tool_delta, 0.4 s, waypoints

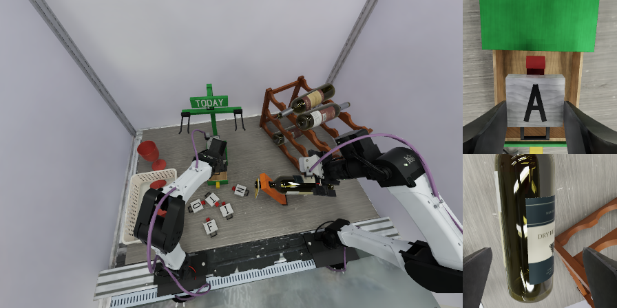R 278 561 263, -51 82 24, 2 -27 96, 87. L -77 744 405, -4 81 59, 100 -1 8, 49. Camera 824, 0 84 54, 100 1 0

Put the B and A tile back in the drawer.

R500500500500500500501 L481500525501499500493
